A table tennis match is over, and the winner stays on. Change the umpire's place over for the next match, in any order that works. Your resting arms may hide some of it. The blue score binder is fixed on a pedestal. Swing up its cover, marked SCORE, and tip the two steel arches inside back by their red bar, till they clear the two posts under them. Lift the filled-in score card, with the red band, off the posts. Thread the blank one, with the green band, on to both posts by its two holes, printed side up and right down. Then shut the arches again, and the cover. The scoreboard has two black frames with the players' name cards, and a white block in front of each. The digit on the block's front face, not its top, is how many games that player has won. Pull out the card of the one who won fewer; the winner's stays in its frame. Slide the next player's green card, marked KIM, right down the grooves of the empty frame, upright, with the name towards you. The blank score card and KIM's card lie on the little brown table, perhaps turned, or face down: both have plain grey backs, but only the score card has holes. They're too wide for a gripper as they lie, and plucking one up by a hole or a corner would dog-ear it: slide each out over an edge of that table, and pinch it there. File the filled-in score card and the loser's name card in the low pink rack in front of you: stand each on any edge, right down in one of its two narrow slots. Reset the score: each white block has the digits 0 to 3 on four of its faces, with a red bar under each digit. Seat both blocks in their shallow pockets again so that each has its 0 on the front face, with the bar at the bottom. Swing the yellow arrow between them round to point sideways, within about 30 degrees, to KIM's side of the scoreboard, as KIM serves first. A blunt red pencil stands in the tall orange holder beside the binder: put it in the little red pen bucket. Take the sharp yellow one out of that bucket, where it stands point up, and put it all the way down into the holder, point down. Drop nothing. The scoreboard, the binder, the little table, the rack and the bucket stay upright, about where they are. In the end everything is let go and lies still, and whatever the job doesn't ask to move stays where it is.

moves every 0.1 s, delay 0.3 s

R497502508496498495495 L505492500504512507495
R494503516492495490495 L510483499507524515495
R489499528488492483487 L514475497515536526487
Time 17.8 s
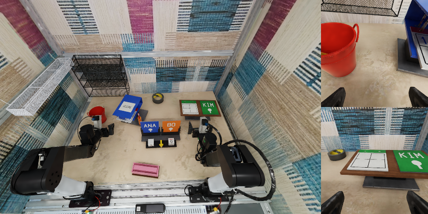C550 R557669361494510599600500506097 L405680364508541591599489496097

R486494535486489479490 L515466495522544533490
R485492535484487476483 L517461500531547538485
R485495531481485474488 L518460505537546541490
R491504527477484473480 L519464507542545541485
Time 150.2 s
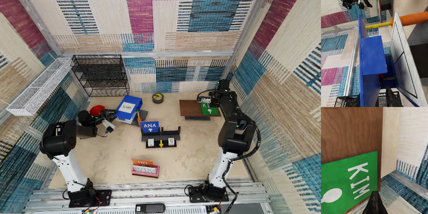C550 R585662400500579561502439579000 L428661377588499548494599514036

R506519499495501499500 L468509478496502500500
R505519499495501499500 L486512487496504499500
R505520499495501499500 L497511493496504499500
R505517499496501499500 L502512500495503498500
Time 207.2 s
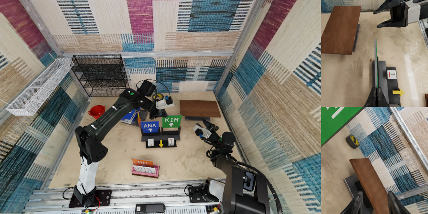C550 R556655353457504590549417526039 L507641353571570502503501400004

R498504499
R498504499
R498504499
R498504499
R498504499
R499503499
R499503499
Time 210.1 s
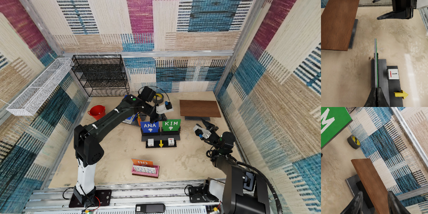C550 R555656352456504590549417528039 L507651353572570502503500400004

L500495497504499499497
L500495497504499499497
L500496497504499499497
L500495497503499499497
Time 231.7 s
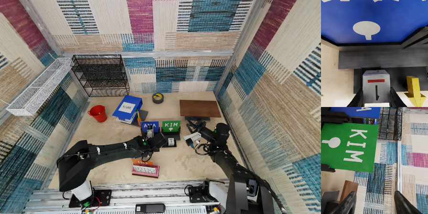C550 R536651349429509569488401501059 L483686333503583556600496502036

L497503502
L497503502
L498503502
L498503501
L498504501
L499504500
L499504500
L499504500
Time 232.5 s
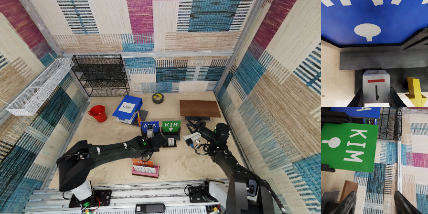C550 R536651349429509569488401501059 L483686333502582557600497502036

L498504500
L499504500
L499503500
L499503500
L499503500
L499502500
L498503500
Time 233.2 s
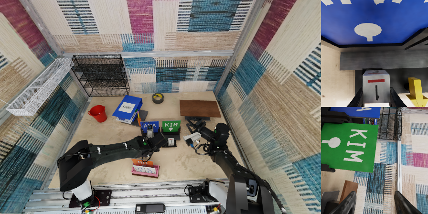C550 R536651349429509569488401500059 L483686333501582557600497502036

L496504500
L497504500
L497504500
L497503500
L497503500
L497503500
L497503500
L498503500
L498502500
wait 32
L498501501
L497502501500499501490
L497501501
hold
hold
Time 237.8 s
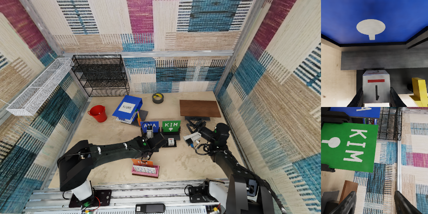C550 R536651349429509569488401500059 L481687333500583556600498502036

hold
L501500500
L502500499500500499490
L502500499
L502499499
L502499499
L502499499
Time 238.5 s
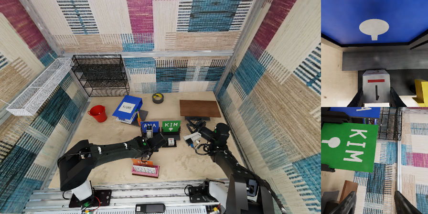C550 R536651349429509569488401500059 L481688333500582557600498503036

L502499499
L502499499
L502499499
L502499499
L502499499
L502499499
L502499499
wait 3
L501502499499500500490
L501505499
L500508499499500502490
L501511498
L500510499
L500510498499501502490
L499510498498501503490
L499511498498501503490
L498513498498501504490
L498516498497501504490
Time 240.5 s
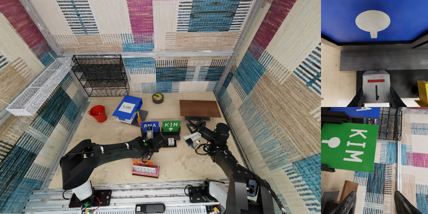C550 R536651349429509569488401500059 L481689333499583556600500503036

L500500500500500500490
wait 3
L500501499500500500519
L500501499500500500519
L500501500500500500517
hold
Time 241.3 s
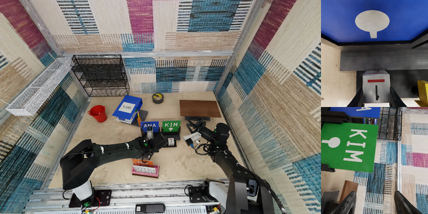C550 R536651349429509569488401500059 L481689333499582557600500503036

hold
L499501499
R496504497495500499500 L499501499
R492508494490501498500 L499501499
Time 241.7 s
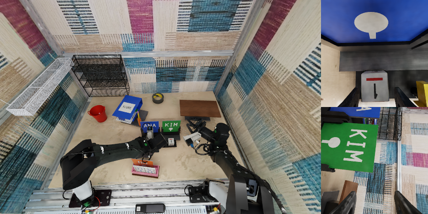C550 R536651349429509569488401500059 L482689333499582557600499503053

R486515487482502496488 L501484491500500499500
R483520480477503493488 L502467483501499498500
R480530476471504487481 L498446486502497492500
R480541475466506481487 L494426495504495484500
R476555477459508471476 L485413512507493478500
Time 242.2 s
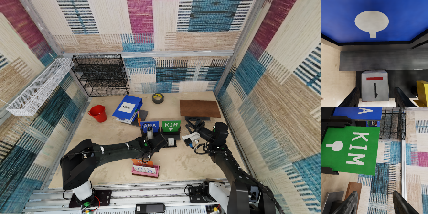C550 R533651347430518569486402511048 L481689331498583556600500503053

R475566478454510462482 L478411523508493475500
R480563477456510454472 L473415526509493476500
R489556474460509449481 L472418525509494476500
R493545479470505453494 L473421522509494477500
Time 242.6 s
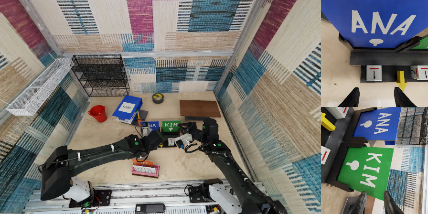C550 R522657342435546561470411535023 L480669332508579561598484507053

R491538486477501460500 L473423522508494477500
R494539489484500472500 L474427519508495479500
R496537489489501482500 L475431516507495480500
R497531489493501490500 L482444510506497484500
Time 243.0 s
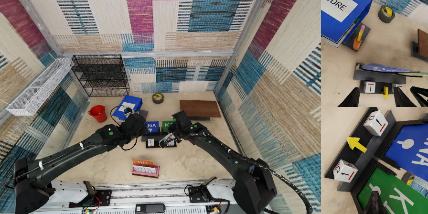C550 R509670340469588537437452561000 L468643343519567572588456517053

R494525492496500495500 L487455506505499487500
R494524494497499497500 L495472501503501492500
R496524494498499498500 L499483498502502495500
R498525493497499498500 L502491497501503497500
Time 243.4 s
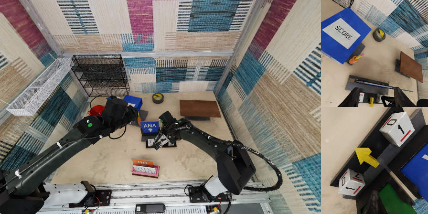C550 R506679339481594530432466565000 L460626349523558578579442520053

R499525493497499498500 L503495498501502499500
R499525493497499497500 L502495499
R500525492497498497500 L502494499
R501519491497498497500 L501494499
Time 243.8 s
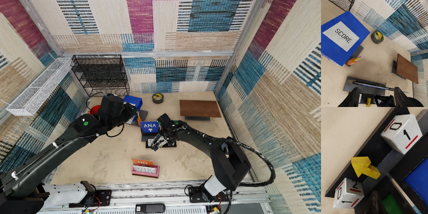C550 R504684339481593530432465565000 L460625349524558578578441521053

R502514491497498498500 L502494499
R502507493497498498500 L502494499
R503505493497498498500 L502494499
R504506492497498497500 L501494499
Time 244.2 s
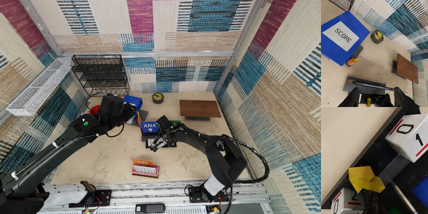C550 R504688340482594530432466565000 L460625349524558578578441521053

R504506492497498497500 L501494499
R503506492497498497500 L501494499
R503505492497498498500 L502494499
R503506492497498498500 L502495499
R503506492497498498500 L502494499
R503506491497498498500 L501495499
R503506491497498498500 L501495499
R503506491497498497500 L501495499
R503506491497498498500 L501495499
R503505492497498498500 L502494499
R503506492496498498500 L502495499
R503506491496498498500 L501495499
R502506491497498498500 L501495499
R502506491497497498500 L501495499
R502506491496498498500 L501495499
R503506491497498498500 L501495499
R502506491497498498500 L501495499
R502506491496498498500 L501495499
R503506491497498498500 L500495500
R503505491497498498500 L500495500
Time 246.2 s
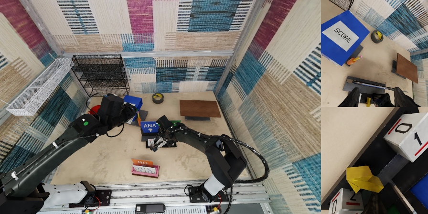C550 R504688340482593531432465565000 L460625349524558578578441520053

R502506491496498498500 L500495500
R503506491496498498500 L500495500
R503506491497498498500 L500495500
R502505491497498498500 L500495500
R503507488495497497500 L500496500
R504508486494496496500 L500496500
R504509484494496496500 L500496500
R504508485494496496500 L500497500
R504508488495497497500 L501497500
R503506491496498498500 L501497500
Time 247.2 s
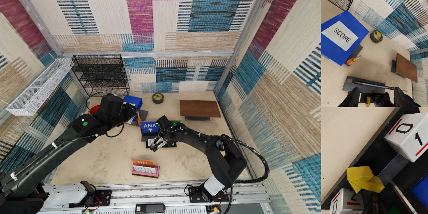C550 R504688340482594530432466565000 L460625349525558578578440519053

R502505494497498498500 L500497501
R502504494498498499500 L500498501
R501504494498498499500
R501504494498498499500
R501505493497498498500
R502505492497498498500
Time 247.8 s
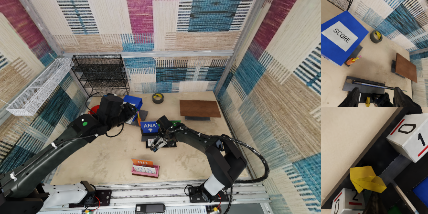C550 R504688340482594530432466565000 L460624349525558578578440519053

R501505492497498498500
R502505492497498498500
R502505492497498498500
R502505493497498498500
R502505493497498498500
R502505492497498498500
R502505492497498498500
R502505492497498498500
R502505493497498498500
R502505493497498498500
R502505493497498498500
R502505493497498498500
R502505493497498498500
R502505493497498498500
R502505493497498498500
R503505494497498498500
R502504495498498499500
R501503496
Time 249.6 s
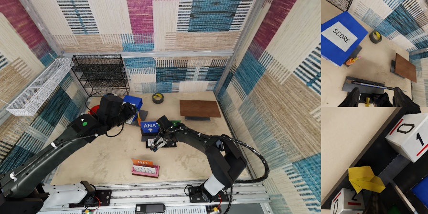C550 R504688340482594530432467565000 L460624349525557578578440519053

R500502496
R500502496
R500502496
R493503493497499501500
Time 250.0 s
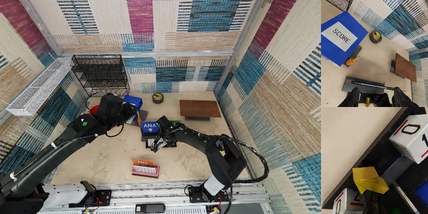C550 R504689339483594529431468565000 L460624349525557578578440519053

R485503491496499502500
R484502493497500501500
R485500498500501500500
R485497500
R484498500
R483498499
R481499497
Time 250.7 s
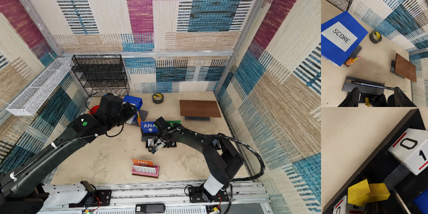C550 R501690337484595528430469564000 L460624349525557578578440519053

R480499493499500503500
R480499490498499504500
R483501485497499504500
R485502480496498504500
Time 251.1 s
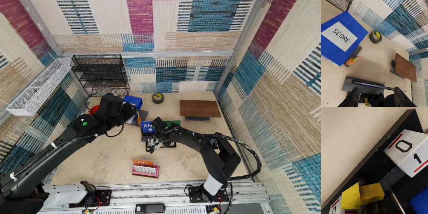C550 R500689338487595530430470565000 L460624349525557578578440519053

R486503481496498504500
R486503482495497505500
R486486487496496506500
R485470492496496506500
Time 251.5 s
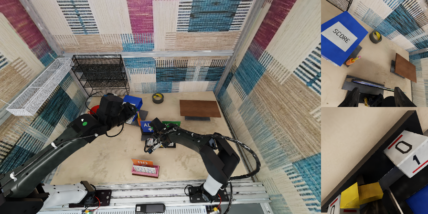C550 R499689338489594532431469565000 L460624349525557578578440519053

R503459488495513515514
R523453485494530523513
R549451486496545528526
R564453491497553529516
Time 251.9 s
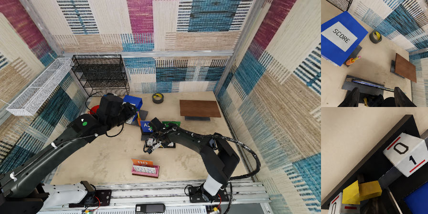C550 R496685337486594530432468566002 L460624349525557578578440519053

R565457494499555529525
R562460495499555528517
R557458497500551528514
R552455501502547527505
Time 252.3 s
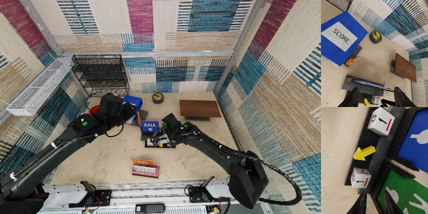C550 R514669335477589540480456587035 L460624349525557578578440519053

R538465501503535521500
R526473501503525516500
R512482501502514510500
R504486502502508507500
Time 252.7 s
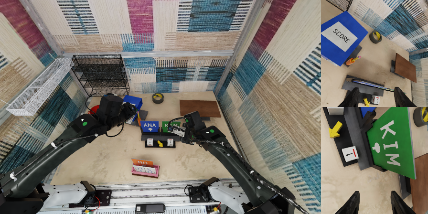C550 R533657335480582554534455582048 L460624349525557578578440519053

R503490503503504503500
R503493505503503500500
R503492505504502500500
R503492505504502500500
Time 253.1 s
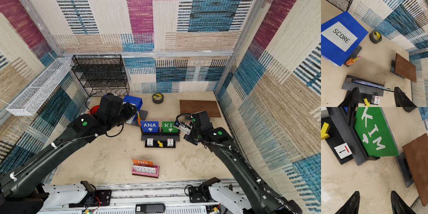C550 R536655334482582554545458579048 L460624349525557578578440519053

R502492505504502501500
R502492505504502501500
R502492505504502501500
R502492505504502501500
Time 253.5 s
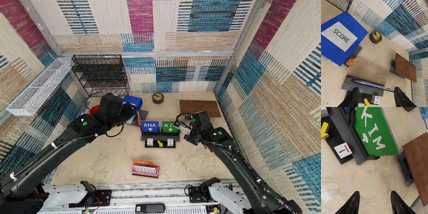C550 R536655334482582554545458579048 L460624349525557578578440519053

R502492505504502501500
R502492505503502501500
R501492505503502501500
R500492504503501501500
R500493504503501501500
R499494504503501501500
R499494504503501501500
R499494503503501501500
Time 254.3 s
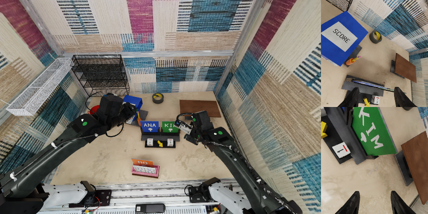C550 R536655335483582555546457578048 L460624349525557578578440519053

R499494503
R499494503
R498494503
R498494503
R498494503
R498494503
R498494503
R499494503
R499495502
R500496501
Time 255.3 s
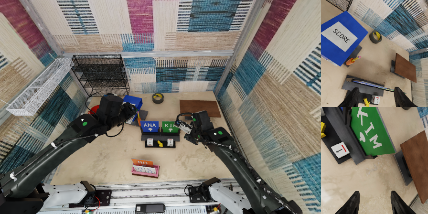C550 R537655335484581556546457577048 L460624349525557578578440519053

R499497501
R500497500
R499498500
R500498500
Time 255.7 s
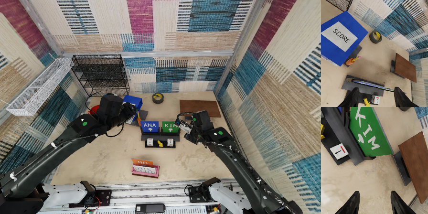C550 R537654336483581557547456577048 L460624349525557578578440519053

R491502494494500496492 L492501512501498499500
R482507487487501491492 L484502524501496498500
R458519487481496485477 L478503529501494498500
R443533489478492480482 L479506527500494498500
R436545496482489478475 L491506516
R436547503488487478484 L499505508
R441541508494485482484 L502502500
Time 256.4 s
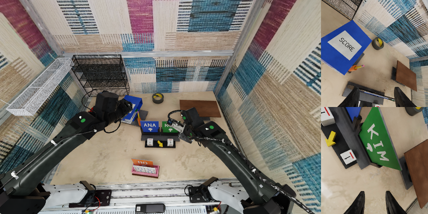C550 R522656334487588546536461585024 L453624356519555581574438525053

R443535513498482484493 L501501497499502498500
R459531514500485489500 L501502497
R473530514501489492500 L501502497
R492532510500494494500 L500502497
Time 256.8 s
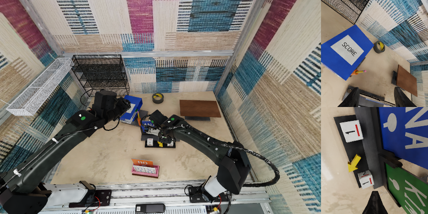C550 R499670337497594535514466593000 L451623358519555581574437525053

R502533509499497494500 L500502497
R505533505498498495500 L500502497
R508536502497499494500 L500502497
R508535499497499494500 L500502497
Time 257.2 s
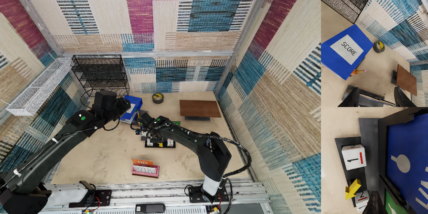C550 R491676340497593536505464593000 L452624357519555581573437525053

R507533497497499495500 L500502498
R508531496497499495500 L500504498
R509530495497499494500 L500505499
R508524495496499494500 L500506499
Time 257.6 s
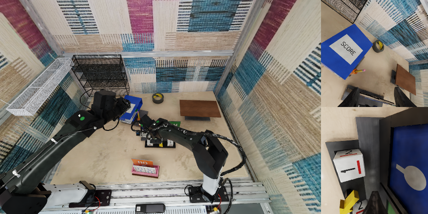C550 R491683342498593536505464593000 L452623357521554581573436524053

R508519495496499494500 L500506500
R508513494497499495500 L499506500
R507509494497499496500 L499506500
R507509494497499496500 L500506500
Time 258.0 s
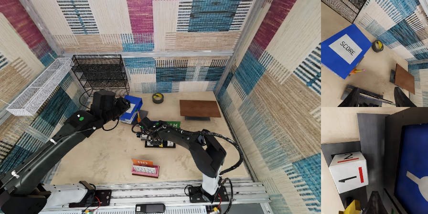C550 R491687342498593536505464593000 L452623357521554581573436524053

R507509493497499496500 L500505499
R507509493497499496500 L500506499
R507509493497499496500 L500506499
R507509494497499496500 L500506499
R508509494497499496500 L500505500
R507509494497499496500 L500505500
R507509493497499496500 L500504500
R507509493497499496500 L500504500
R507509494497499496500 L500504500
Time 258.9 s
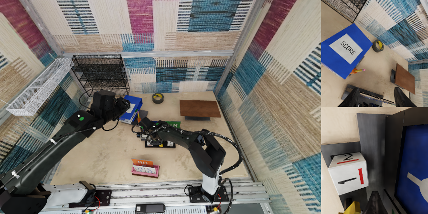C550 R491687342498593536505464593000 L452623357521555581573436524053

R507509494497499496500 L500504500
R507509494497499496500 L500502500
R507509493497499496500
R507509494497499496500
R507508494497499496500
R506508495497499496500
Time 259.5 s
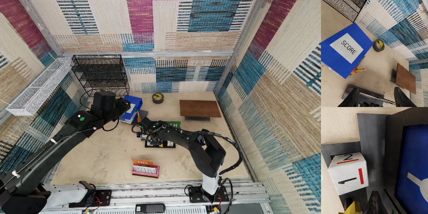C550 R491687342498593536505464593000 L452624357521555581573436525053

R506508495497499496500
R506507495497499497500
R506507495497499497500
R506508495497499497500
R506508495497499497500
R506507495497499497500
R506507495497499497500
R505507495497499497500
R505507495497499497500
R507508490496499497500
R510509486495499497500
R508508482495499497500
R504505481496499498500
R502500485499500499500
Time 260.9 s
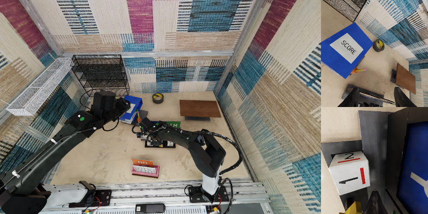C550 R492688341499594535504465593000 L452624357521555581573436525053

R504499484500500498500
R505499484
R506500483498500498500
R506501482497500498500
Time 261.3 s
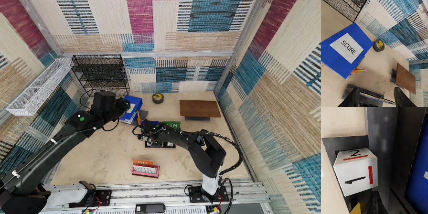C550 R492689339500593536504464593000 L452624357521555581573436525053

R506502482496500497500
R505503486496500498500
R506504491495500498500
R506504491495500498500
